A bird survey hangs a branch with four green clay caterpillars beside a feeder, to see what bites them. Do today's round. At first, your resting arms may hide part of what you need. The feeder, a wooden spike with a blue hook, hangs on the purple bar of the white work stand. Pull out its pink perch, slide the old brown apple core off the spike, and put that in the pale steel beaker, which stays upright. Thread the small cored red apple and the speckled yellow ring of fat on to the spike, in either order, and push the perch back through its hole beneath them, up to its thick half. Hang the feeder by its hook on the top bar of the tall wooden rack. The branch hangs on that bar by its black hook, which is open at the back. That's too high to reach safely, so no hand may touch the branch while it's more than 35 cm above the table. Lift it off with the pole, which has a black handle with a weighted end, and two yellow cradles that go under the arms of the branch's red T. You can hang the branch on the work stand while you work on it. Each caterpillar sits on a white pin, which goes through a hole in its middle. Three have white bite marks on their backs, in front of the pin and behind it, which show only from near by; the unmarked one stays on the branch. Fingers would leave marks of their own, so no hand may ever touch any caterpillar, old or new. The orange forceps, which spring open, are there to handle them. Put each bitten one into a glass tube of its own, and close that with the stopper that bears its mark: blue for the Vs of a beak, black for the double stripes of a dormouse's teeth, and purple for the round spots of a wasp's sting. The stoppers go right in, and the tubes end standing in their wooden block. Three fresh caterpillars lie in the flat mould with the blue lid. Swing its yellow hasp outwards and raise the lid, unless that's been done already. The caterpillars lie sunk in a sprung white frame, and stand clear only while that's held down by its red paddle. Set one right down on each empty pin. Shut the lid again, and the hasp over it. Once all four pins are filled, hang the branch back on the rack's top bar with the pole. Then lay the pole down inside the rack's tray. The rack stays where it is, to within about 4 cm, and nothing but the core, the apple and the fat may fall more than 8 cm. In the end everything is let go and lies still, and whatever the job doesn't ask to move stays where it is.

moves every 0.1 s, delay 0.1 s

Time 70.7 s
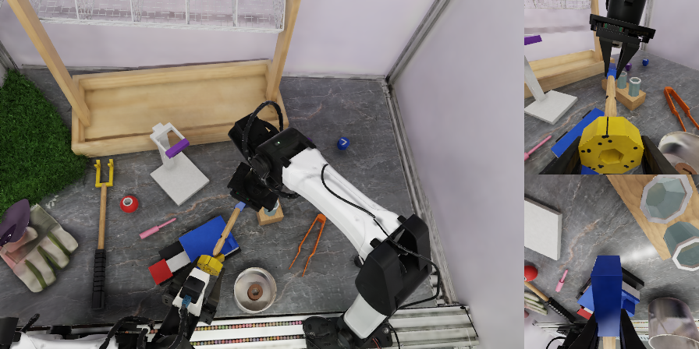C563 R511684323472596495588524458017 L496679289540516590591503459048

L498494501500500496500
L498495501500500496500
L498495501500500497500
L498496501
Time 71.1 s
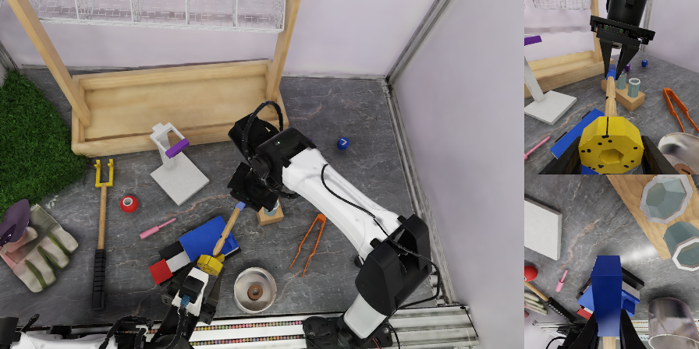C563 R511684323472596495588524458017 L495679289541516590591501459048

L499496500
hold
hold
hold
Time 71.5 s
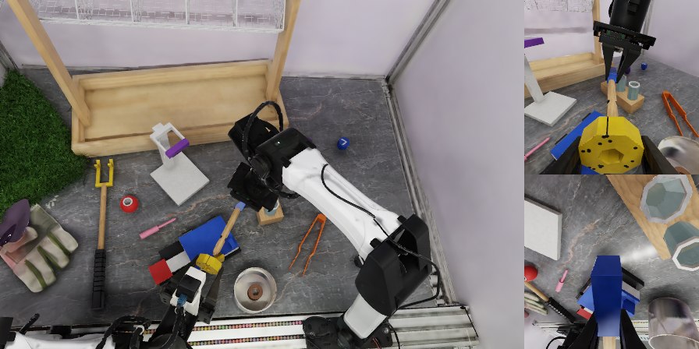C563 R511684323472596495588524458017 L495677289541514590591499459048

hold
L502502502
L504502504
L505502505
L506502505
L507501505
L507500506
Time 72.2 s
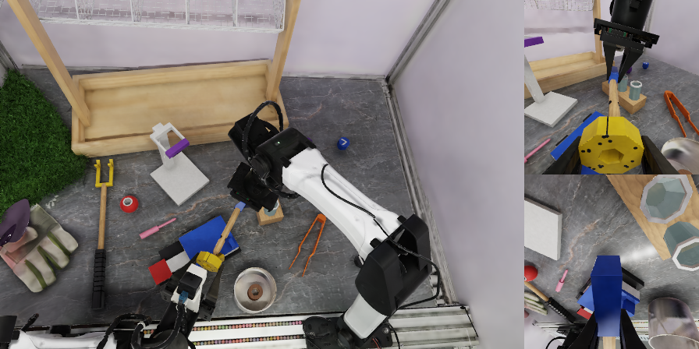C563 R511684323472596495588524458017 L495678291540515590591500459048

L508500506
L509499505
L509498505
L509497505
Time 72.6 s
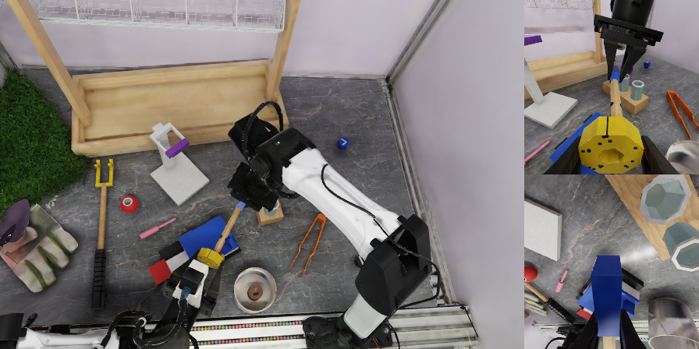C563 R511684323472596496588523458017 L496679292540516590591501459048

L511496507
L512496508500501497500
R498500498 L514496511500501496500
R497500496 L515495512500502496500
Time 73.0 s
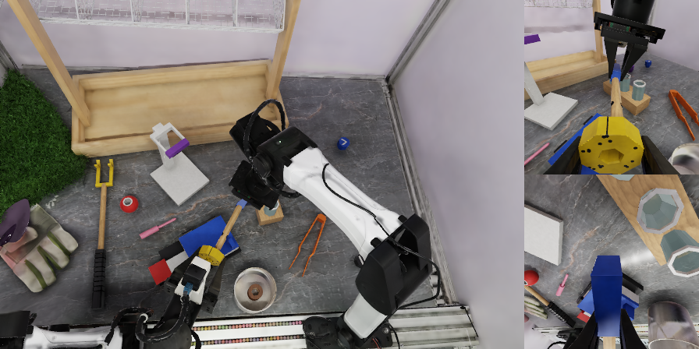C563 R512685325473596498587523457017 L496680294540516590591502459048

R495500494497498502490 L517494514500502496500
R494500490496498502490 L519493516500502496500
R493499487495497502490 L521493519500502495500
R491499484493497503490 L523492521501503495500
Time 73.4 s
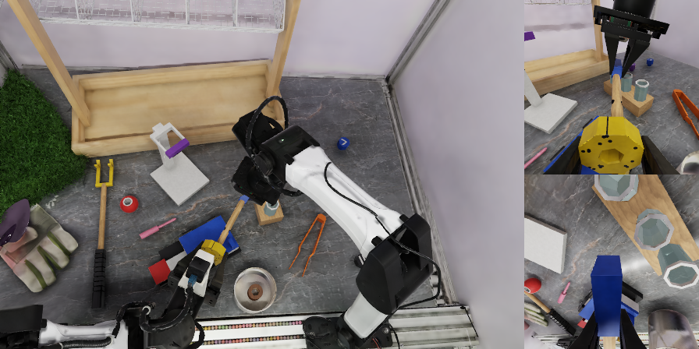C563 R514685329475597503587524457017 L497682298539517590591503459048

R488499479491496504490 L521489517501503494500
R486499474489496505490 L521487517501503493500
R483500470488495506490 L521487516501502492500
R482500469487495507490 L521486518501502492500
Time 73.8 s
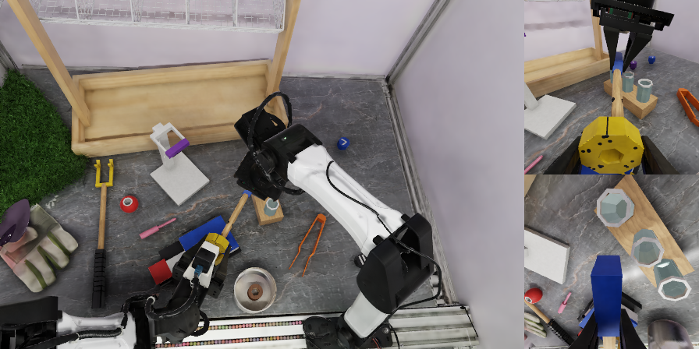C563 R516685333479597510587524457017 L499684302539519590591505459048

R481500465485495508490 L520485515501502492500
R479500462484494509490 L520483515501502492500
R478501460483494509490 L520483515501501491500
R478501458482494509490 L520483517501501491500
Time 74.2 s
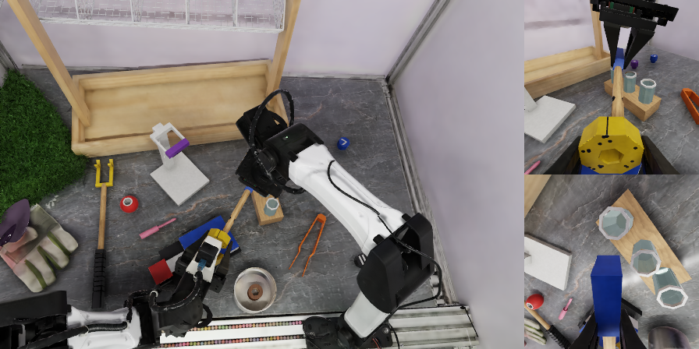C563 R517684335480597514587524457017 L500685305539519590591506459048

R477501456482494509490 L520483517502501491500
R476501454481493509490 L520482516502501491500
R475501452480493509490 L519481514502501491500
R474501450479493510490 L518480512502502490500
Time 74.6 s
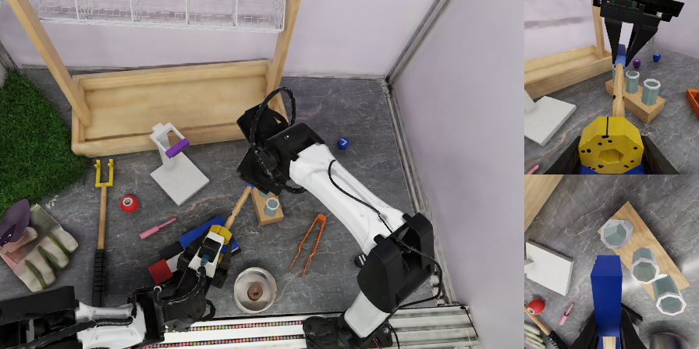C563 R518684337481597517587524457017 L500686307538520590592507460048

R474502449478493510490 L518479511502502490500
R474502449478493511490 L518479511502502490500
R474502449478493511490 L518479510502502490500
R474502449478493511490 L518479510502501490500
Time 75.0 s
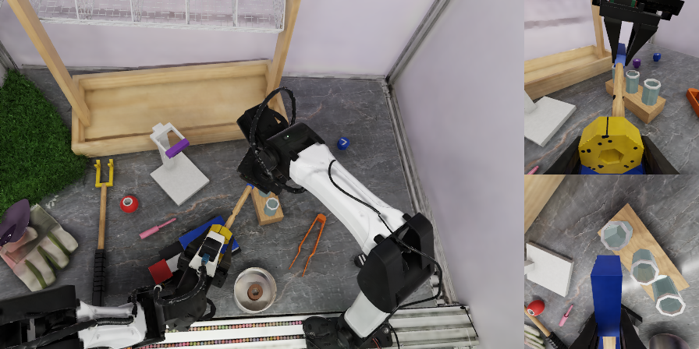C563 R518684337481597517587524457017 L500686307538520590591507460048

R474502449478493511490 L518479510502501490500
R473502449478492511490 L518479510502501489500
R473502449478492511490 L518479510502501490500
R473502449478493511490 L517479510502501489500
R473502449478493511490 L517479510502501490500
R473502449478493511490 L517479510502501489500
R473502449478493511490 L517479510502501489500
R473502449478493511490 L500500500500500500500
R474502449478493511490
R473502449478493511490
R474502450478493511490 L501500503
R475501451479493510490 L501500503
R475501451479493510490 L502500503
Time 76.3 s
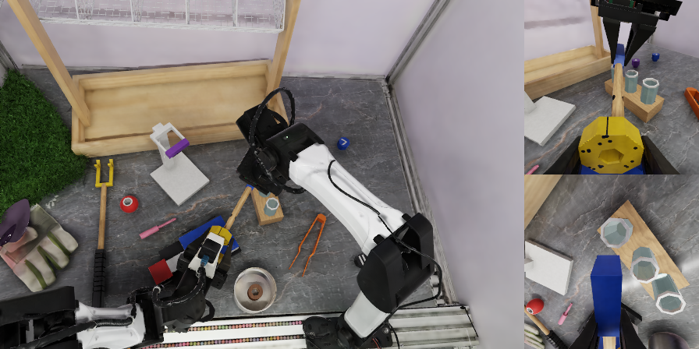C563 R517684337481597516587524457017 L500686306539520590591507459048

R475501452479493510490 L499498498500499499500
R475501452479493511490 L496495492500498498500
R475501453479494511490 L493493487500497498500
R476501457481494510490 L492492486500497497500
R479501462483495509490 L493493486500497497500
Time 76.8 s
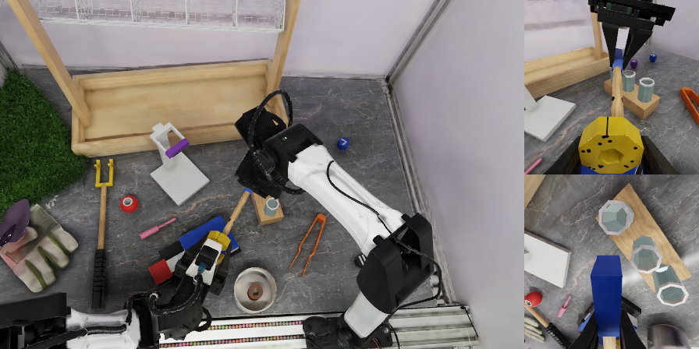C563 R516685332478597509588524458017 L499684302539518590591506459048

R482500467486496507490 L493493486499497497500
R485500473488497506490 L493492486499497497500
R488500479490498506490 L493492486499498497500
R490500485492499505490 L495494492500498497500
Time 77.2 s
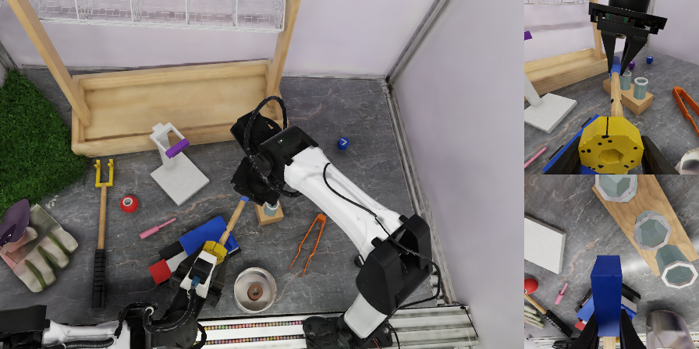C563 R513685327476597502588522459017 L497682296540517590591505459048

R492500490494500504490 L495495493500497497500
R495500495496500503490 L495496493500498498500
R495500496497500503490 L495496491499498498500
R497500500 L497498494
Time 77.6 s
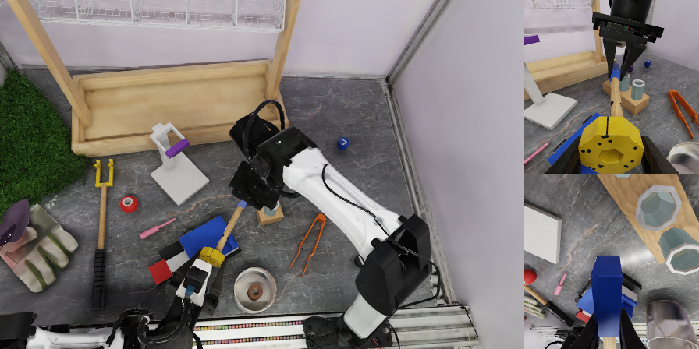C563 R511684323473596495588523458017 L496679292540515590591502459048

R499501504 L498500495499499499500
R501501506 L499500495
R502501506503501499490 L500499493
R502501507503501499490 L500498492499501499500
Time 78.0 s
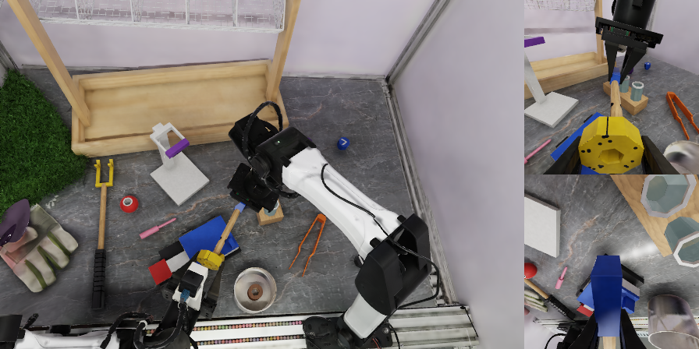C563 R510684322471595492587524458017 L495678291539515591592500460048

R504501508504501498490 L501499492
R507502511505501497490 L500500495
R508502512505501496490 L500502497
R508502512505501496490 L499502498
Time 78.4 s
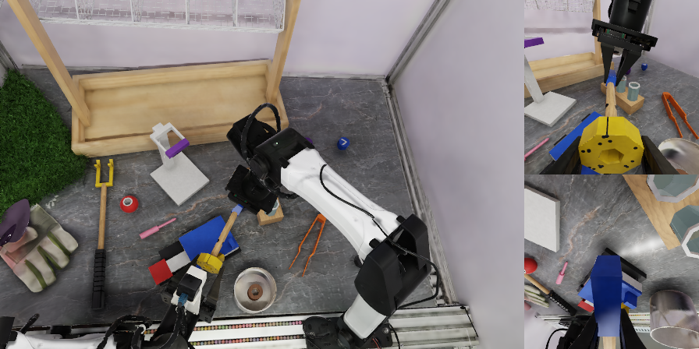C563 R509684320469595491587524457017 L496677289541515590591499459048

R508502511505501496490
R506502509504500497490
R504501507504500498490
R502500506
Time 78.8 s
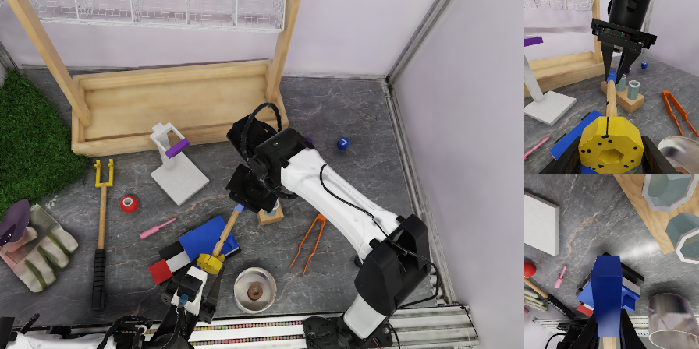C563 R510684322472596493588523458017 L496678289541515590591499459048

R501500504
hold
L501498501
L501498500
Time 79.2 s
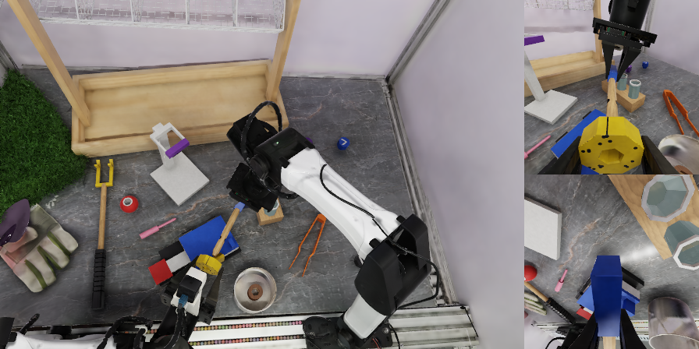C563 R511684323472596495588523458017 L495678289540515590591500460048

L501498500
L501498500
L504497502501500498500
L506497505502501497500
L507499506502501498500
L507502506
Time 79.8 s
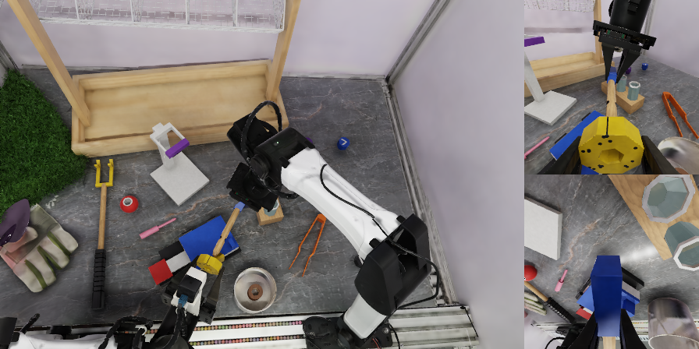C563 R511684323472596495588523459017 L496678290540514591592498460048

L506502506
L507501506
L507501506
L507502506
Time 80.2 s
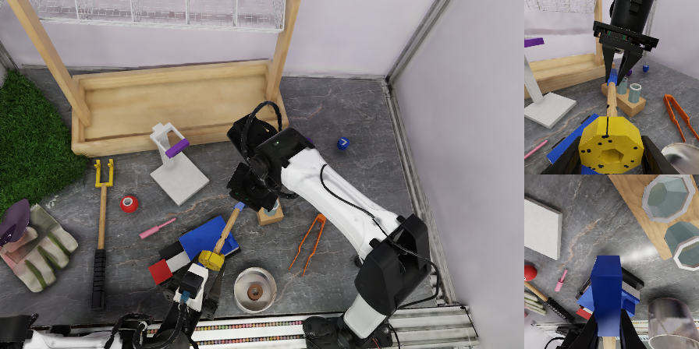C563 R511684323472596495588523459017 L496678291539513591592498460048

L508502506
L507502506
L509501507
L510501508501503500500
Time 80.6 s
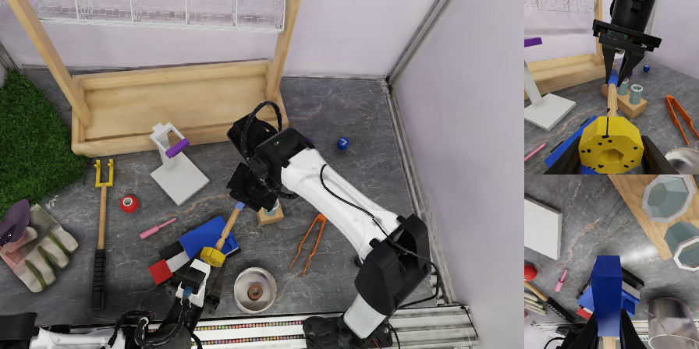C563 R511684323472596495588523459017 L497678293539513591592498460048

L512501510501503500500
L512500511501504499500
L513500513501504499500
L514500514501504499500
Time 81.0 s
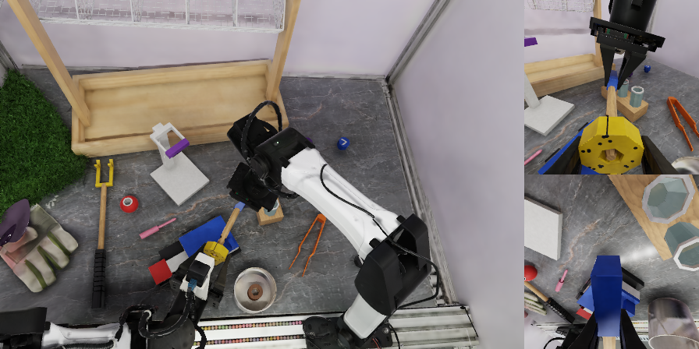C563 R511684323472596495588523458018 L499679297540513591592499460048

L516501516501504499500
L516501517500504499500
L513500512500504499500
L512501510501504500500
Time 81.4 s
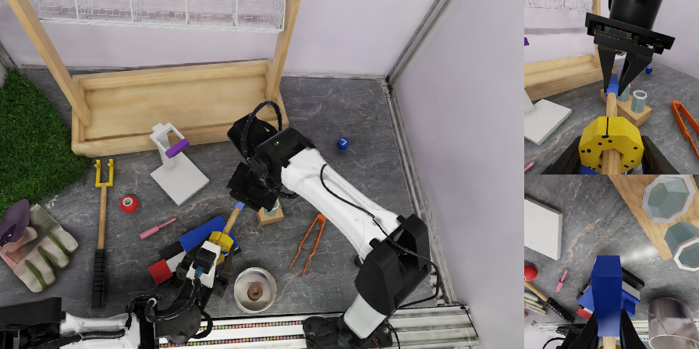C563 R511684323472596495588523458018 L501680303540514591592499460048

L512501510501504500500
L512501512501503500500
L510500509501503499500
L508500507
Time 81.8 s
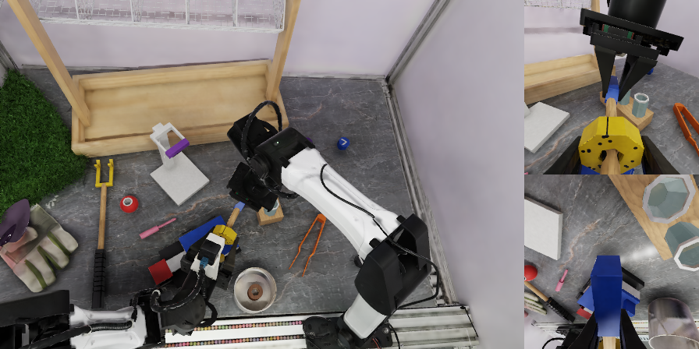C563 R511684323472596495588523458018 L503680306540514591592499460048

L508500507501502499500
L508500509
L508501510
L507500509
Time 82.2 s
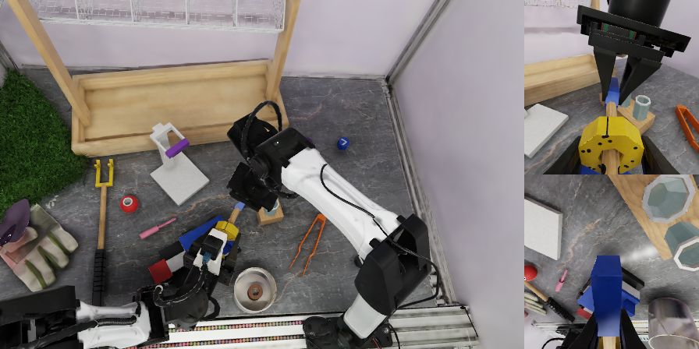C563 R511684323472596495588523458018 L504681308539514591592499460048

L505500506
L505500503
L504500502
L504499502
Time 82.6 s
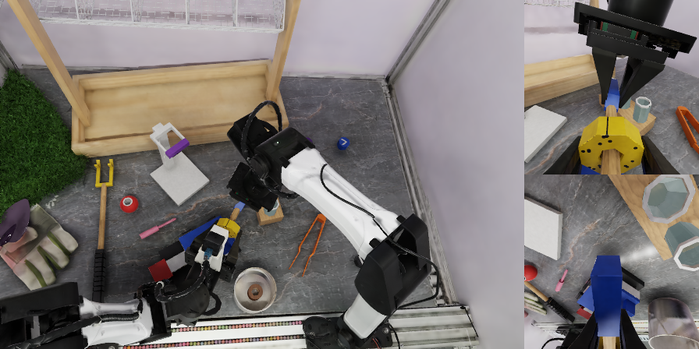C563 R511684323472596495588523458018 L504681309540514591592499460048

L504499502
L503499501
L503499500
L502499500
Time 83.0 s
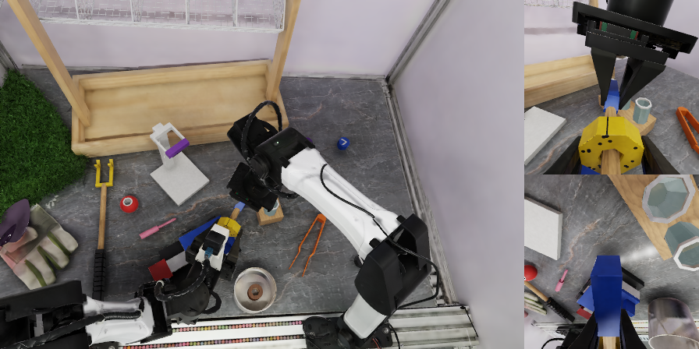C563 R511684323472596495588523458018 L505681310540514590591499459048

hold
hold
hold
hold
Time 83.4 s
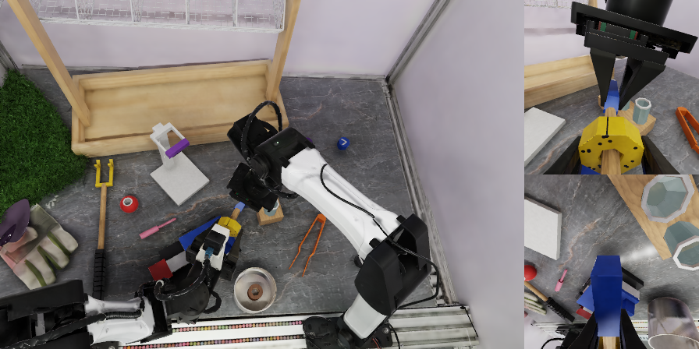C563 R511684323472596495588523458018 L505681310541513590591500459048

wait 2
L501499499500500500517
L501499499500500500517
L500500500500499500511
L497503500
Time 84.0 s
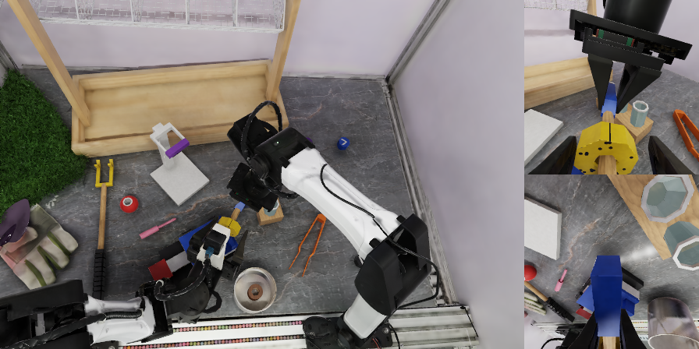C563 R511684323472596495588523458018 L506680310542512590591498458064

L497504500
L497505500
L493503491
L489502481
L483501469
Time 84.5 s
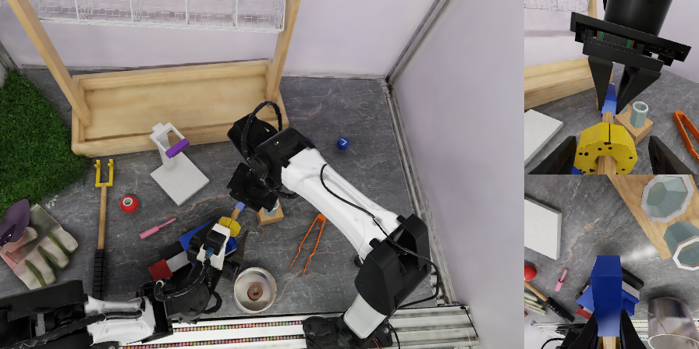C563 R511684323472596495588523458018 L506680309542512590591498458064

L476497463
L478497474499497500500
L476497475498496500500
L474500473498495502500
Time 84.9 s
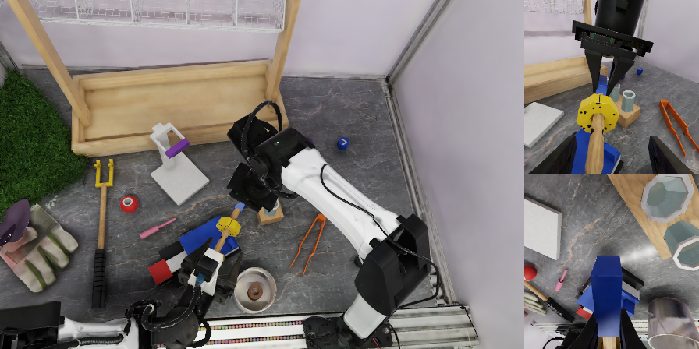C563 R511684323472596495588523458018 L502678297544512589590497456064

L476502478498495503500
L468498486493494504500
L459496496488492507500
L461495499488493507500
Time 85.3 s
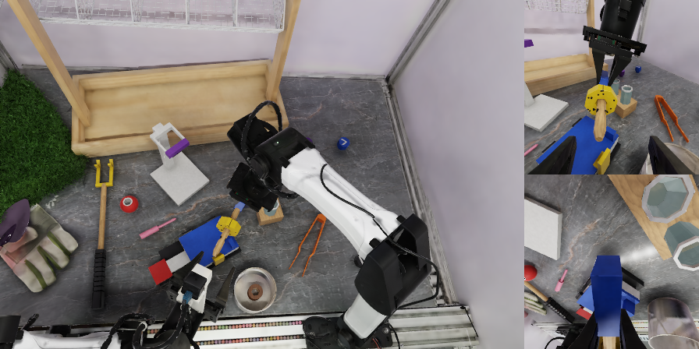C563 R511684323472596495588523458018 L497675290543515589590494457064

L459499501485493510500
L455510503482494516500
L459513504484495516500
L455512506481495515500
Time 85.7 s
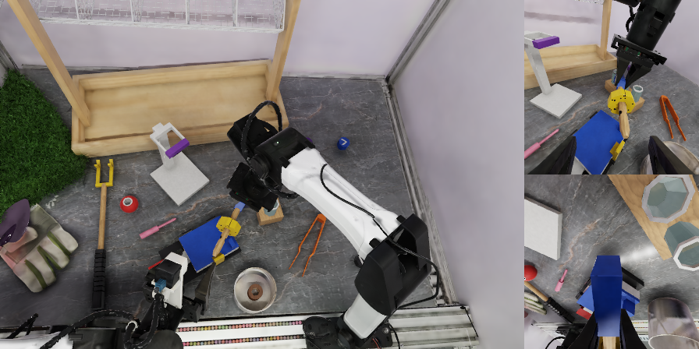C563 R511684323472596495588523458018 L486667290538528588592486464064

L453515508478495516500
L451513511474495515500
L451511511473495513500
L454516510471497513500
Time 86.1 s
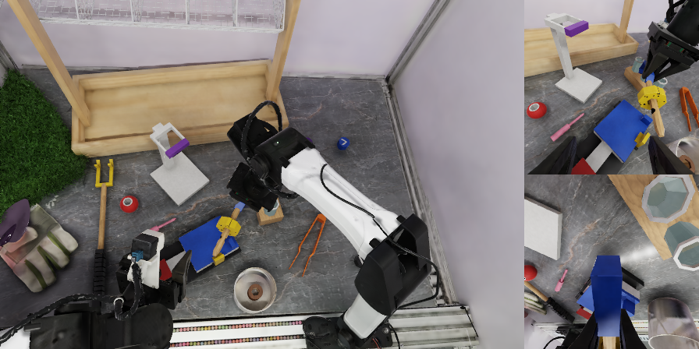C563 R511684323472596495588523458018 L474666296528549583596487475064

L458520508470499513500
L463521508470500511500
L469520507470502510500
L474521509470503508500
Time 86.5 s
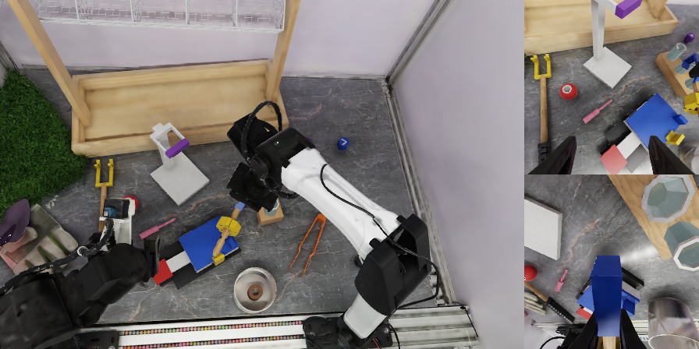C563 R511684323472596495588523458018 L459668303516570569599487490064

L478523511469504508500
L481524513470504506500
L483523515471504504500
L485523517473503503500
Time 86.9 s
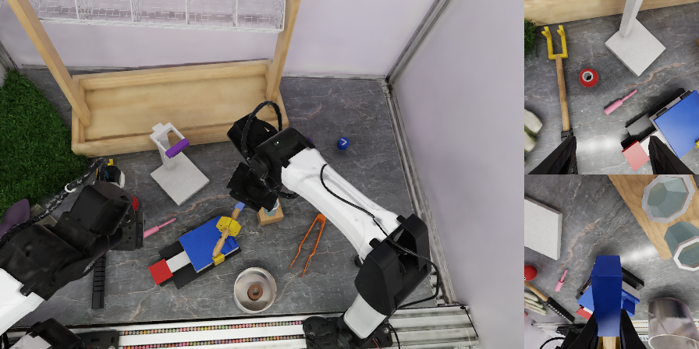C563 R511684323472596495588523458018 L451675311508587548600492498064

L486522519474502503500
L491517511481503502500
L492518511482502502500
L492519513482500503500
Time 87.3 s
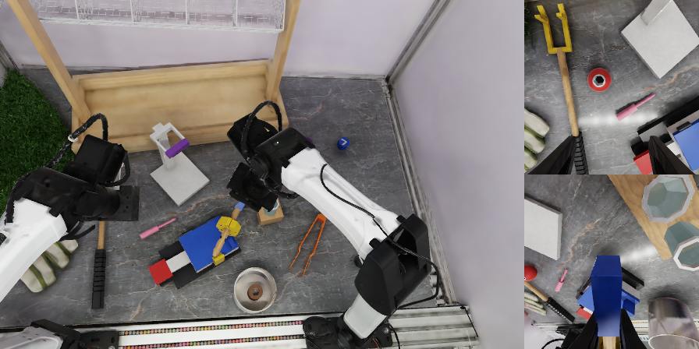C563 R511684323472596495588523458018 L446683320505597525600494501064

L492520518482499503500
L492523515483498503500
L493520508485499502500
L494517504487499502500
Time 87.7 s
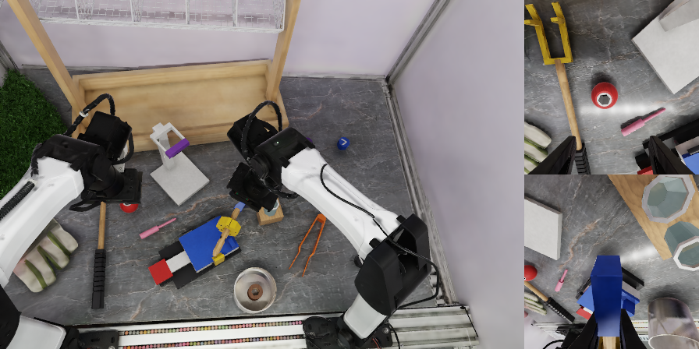C563 R511684323472596495588523458018 L444690330503599512600497504064

L495515501489499502500
L495511498490499502500
L496510494492500501500
L496509492493500501500
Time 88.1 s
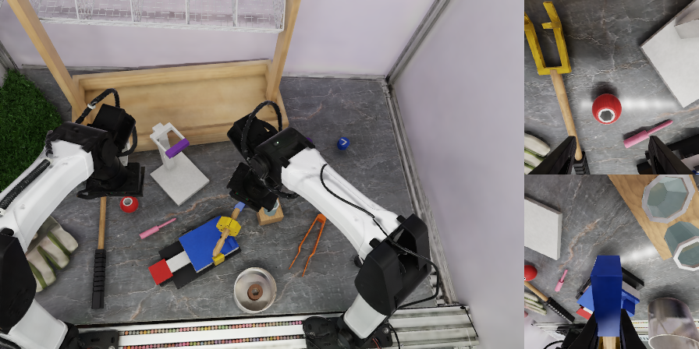C563 R511684323472596495588523458018 L444695333502600506600498506064

L496509491494500501500
L497511491494500501500
L497513492495500501500
L497514491495500501500
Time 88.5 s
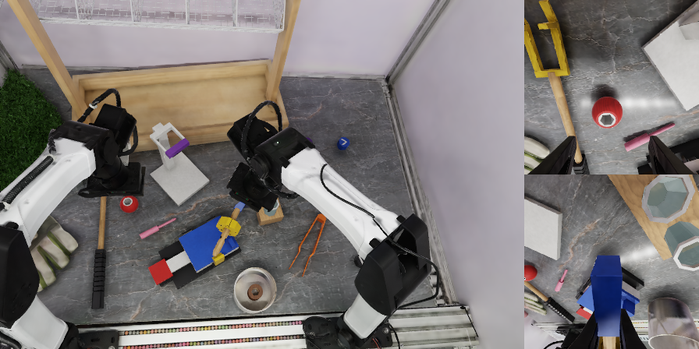C563 R511684323472596495588523458018 L444696334502600505600498505064

L496512490495500501500
L496510490494500501500
L496508490494500501500
L496507489494500501500
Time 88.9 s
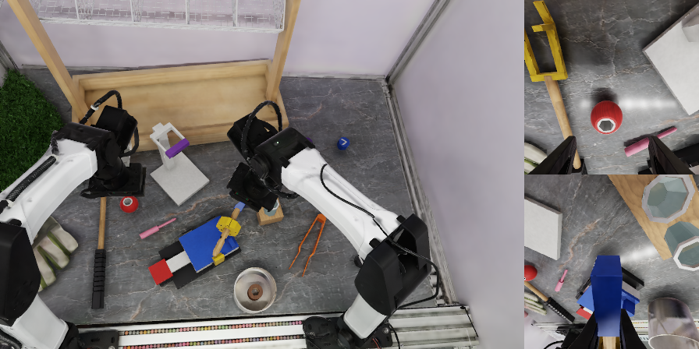C563 R511684323472596495588523458018 L444698334502600505600498505064

L496505489495500501500
L496504489495500501500
L496505490495499501500
L497504490495500501500
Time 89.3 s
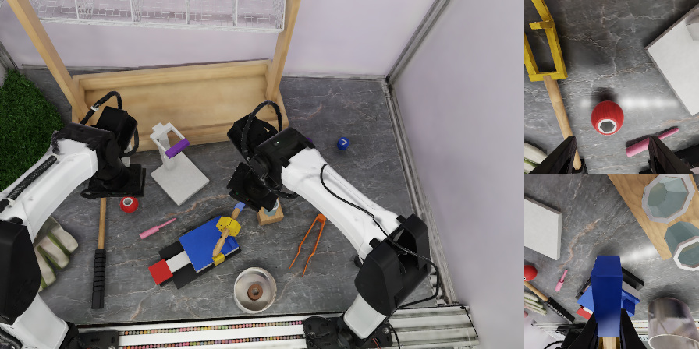C563 R511684323472596495588523458018 L444699334502600504600498505064

L498503492496500501500
L499502494
L500500497
hold
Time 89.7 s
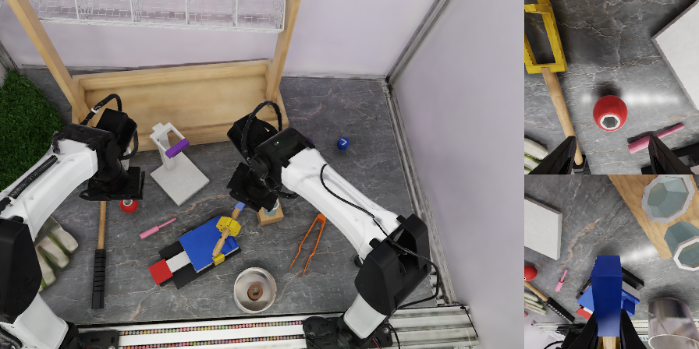C563 R511684323472596495588523458018 L443699331501600500600499505064

hold
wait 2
L501507504502500499500
L502514507504500499500
L502520506503500499500
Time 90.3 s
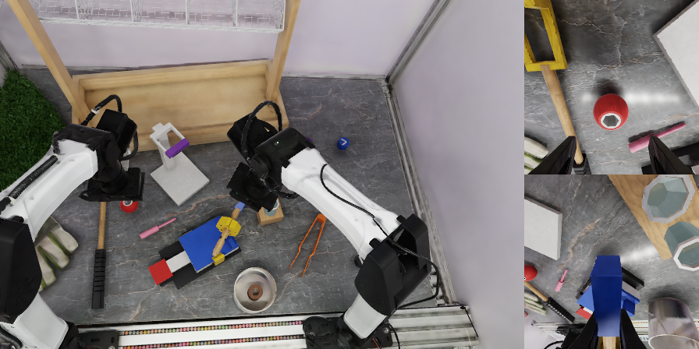C563 R511684323472596495588523458018 L443701331501600499600499505064

L502521507503500499500
L502518508503500499500
L502514507504500499500
L502511507504500499500
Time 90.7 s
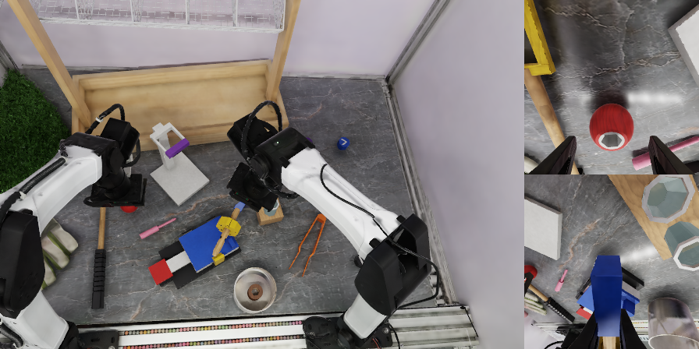C563 R511684323472596495588523458018 L443707330501600498600499506064

L501509506503500499500
L502506507503500499500
L501507505
L501508504
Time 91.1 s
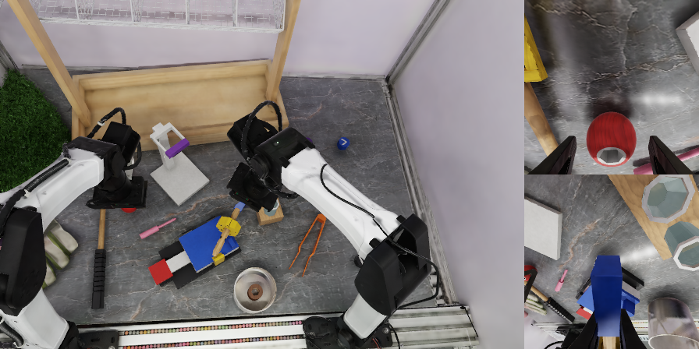C563 R511684323472596495588523458018 L443710330501600499600499506064

L500509503501500500500
L501506504
L501503505
L501500505
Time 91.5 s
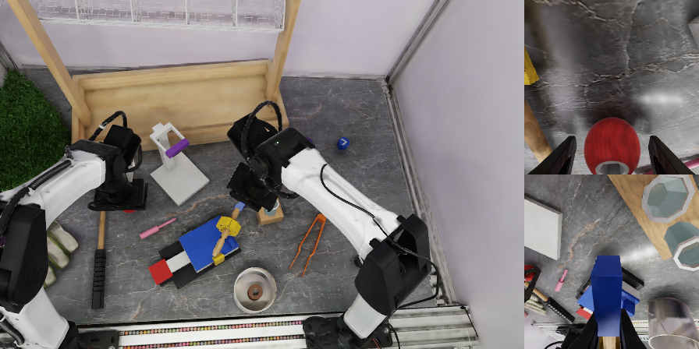C563 R511684323472596495588523458018 L443712330501600498600499506064

L501499505
L501499505
L501499504
L501500503502500500495
L501500502501500500495
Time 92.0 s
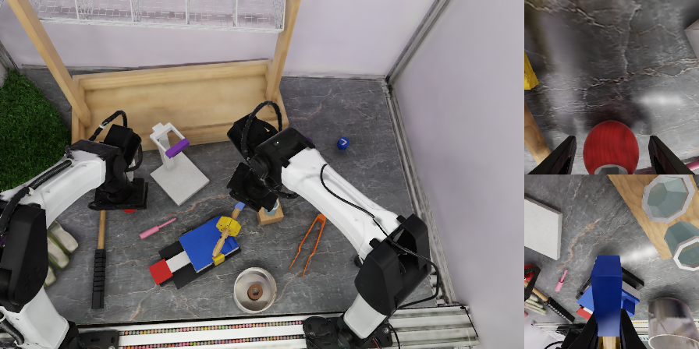C563 R511684323472596495588523458018 L443712331501600499600499506063

L500500501501500500490
L500500500500500500490
L500500499500500500490
L500499499500500500490
